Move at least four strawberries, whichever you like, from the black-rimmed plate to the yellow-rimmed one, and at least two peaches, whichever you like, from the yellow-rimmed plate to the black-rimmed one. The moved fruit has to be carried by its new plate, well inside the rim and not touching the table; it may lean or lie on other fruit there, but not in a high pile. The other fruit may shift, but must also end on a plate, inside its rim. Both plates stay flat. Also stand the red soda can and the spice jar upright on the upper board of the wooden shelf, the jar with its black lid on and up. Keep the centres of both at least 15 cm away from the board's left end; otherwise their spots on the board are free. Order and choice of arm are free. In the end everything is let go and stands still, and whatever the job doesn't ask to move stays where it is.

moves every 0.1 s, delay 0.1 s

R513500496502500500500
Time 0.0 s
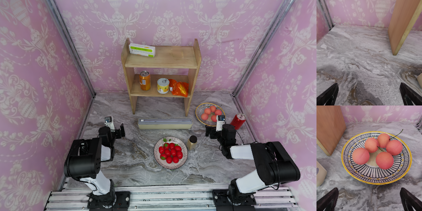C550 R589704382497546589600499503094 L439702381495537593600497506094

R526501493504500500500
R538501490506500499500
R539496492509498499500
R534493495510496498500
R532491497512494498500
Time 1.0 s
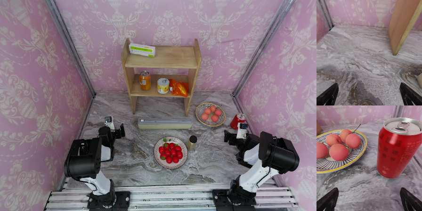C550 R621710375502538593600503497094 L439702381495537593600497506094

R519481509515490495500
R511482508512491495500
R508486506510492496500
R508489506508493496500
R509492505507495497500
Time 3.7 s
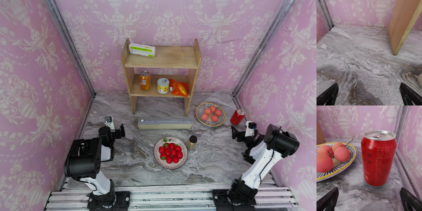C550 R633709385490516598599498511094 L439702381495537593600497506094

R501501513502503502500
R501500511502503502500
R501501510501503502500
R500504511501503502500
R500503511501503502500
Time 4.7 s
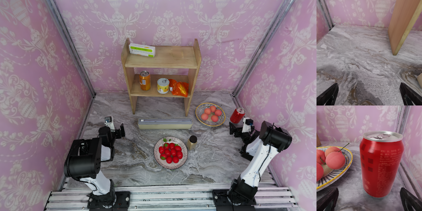C550 R633711393490512599599497510094 L439702381495537593600497506094

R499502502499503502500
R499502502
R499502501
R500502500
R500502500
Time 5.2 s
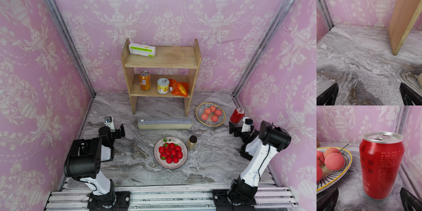C550 R633711394492512599600498509094 L439702381495537593600497506094

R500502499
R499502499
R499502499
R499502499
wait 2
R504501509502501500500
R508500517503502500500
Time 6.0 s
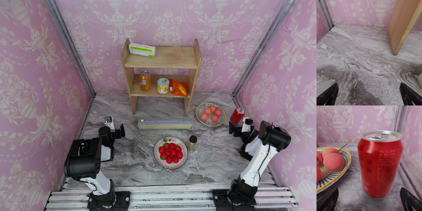C550 R633711394493512599600499507094 L439702381495537593600497506094

R511499523504503500500
R510495518504502499500
R508496515503503499500
R505498513503503500500
R504499514502503500500
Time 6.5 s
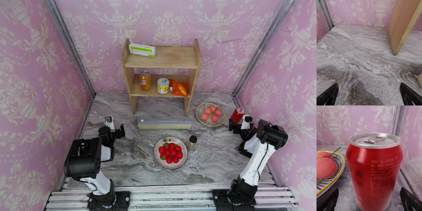C550 R635711400495509599600498505094 L439702381495537593600497506094

R504498513503502500500
R505496512503502500500
R506497512503502500500
R505497512503502499500
R504497511502502499500
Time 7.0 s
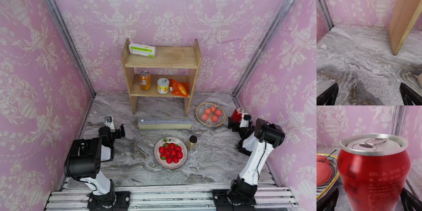C550 R635712404496507600600499504094 L439702381495537593600497506094

R504497508
R504497505
R504498503
R503499503
R503499503
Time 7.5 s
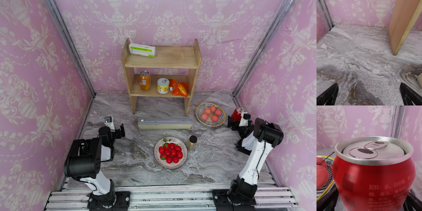C550 R636711406498506600600498503094 L439702381495537593600497506094

R503498503
R502499502
R502500501
hold
hold
hold
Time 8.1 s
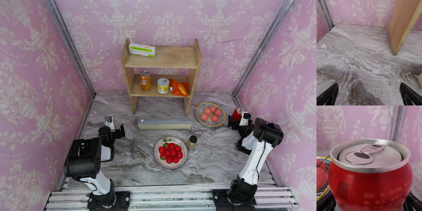C550 R636711407498506600600498502094 L439702381495537593600497506094

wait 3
R500500500501500500492
R500500500501500500492
R500499500501500500484
R500497500501500500484
R500496500501500499484
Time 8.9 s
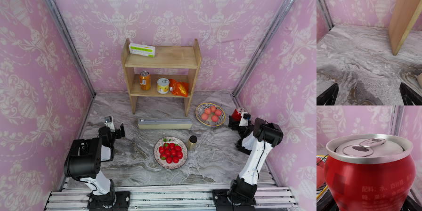C550 R636712407498507600600499502078 L439702381495537593600497506094

R500496500501500499484
R500496500501500499484
R500496500501500499484
R499496500501500499492
R499496500501500499492
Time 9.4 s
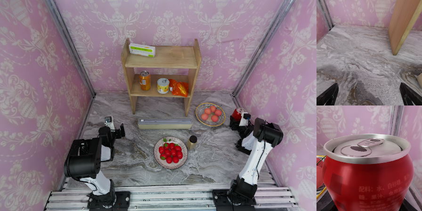C550 R636712407498507600600499502066 L439702381495537593600497506094

R500497500501500499492
R500496500
R500496500
R500497500
R500497500
R500497500
R500497500
R500497500
R500497500
R500497500
R500497500
R500497500
R500497500
R500482500501499500490
R500468500500498500490
R494447500500496500490
R488428501502494499490
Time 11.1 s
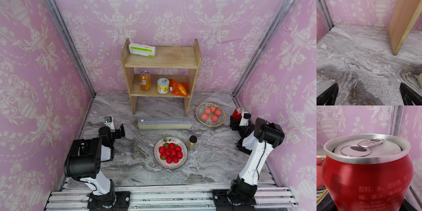C550 R636710406498509600600501502066 L439702381495537593600497506094

R473425498502493499490
R461435494500492499490
R449451492497491501490
R446460491495492502490
R449462490495494502490
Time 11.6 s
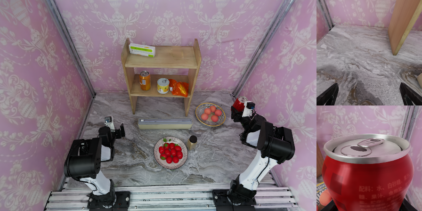C550 R623681403490505599599498510066 L439702381495537593600497506094

R452459489496496501490
R454456489497497501490
R455457490497497501490
R455458491496498502490
R456457494496498502490
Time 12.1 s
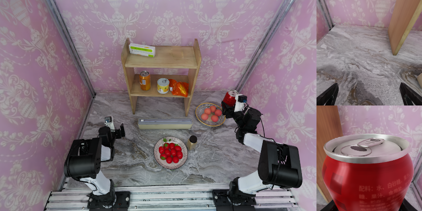C550 R601663398480507598598499520066 L439702381495537593600497506094

R456450497498498501490
R457442499500498501490
R457438499502498502490
R456437499502497502490
R456437500503497502490
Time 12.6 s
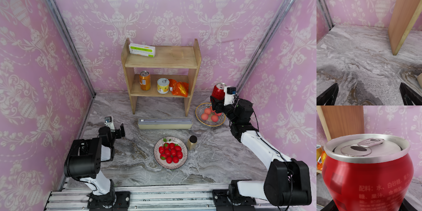C550 R579648395472511595596499529066 L439702381495537593600497506094

R456437501503497502490
R456436502504497502490
R456436504504497503490
R456440508504497503490
R456444510503496502490
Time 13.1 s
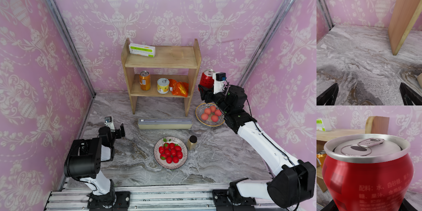C550 R558626394463507593593498537066 L439702381495537593600497506094

R456445511503496502490
R455443511504496502490
R454441511505495503490
R454440511506494503490
R461446510506495502490
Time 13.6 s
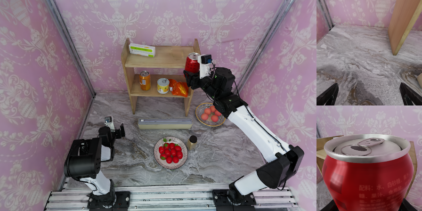C550 R537607399454503589589498546066 L439702381495537593600497506094

R467454509505496502490
R482470504503498501490
R493482502
R500490500
R501488500
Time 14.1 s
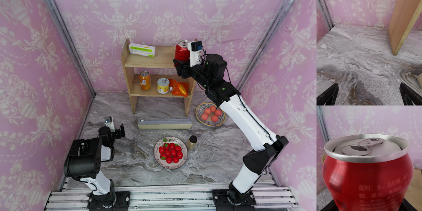C550 R526596401449501586586498551066 L439702381495537593600497506094

R501485500504501502490
R501483500505501502490
R501484499505500502490
R501486499504500502490
R500490499503500502490
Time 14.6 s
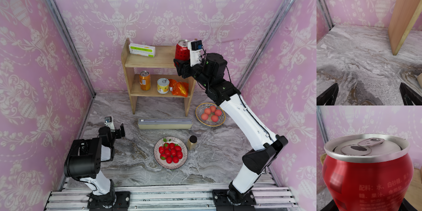C550 R526595401450501587587497550066 L439702381495537593600497506094

R500493500
R499497501
hold
hold
hold
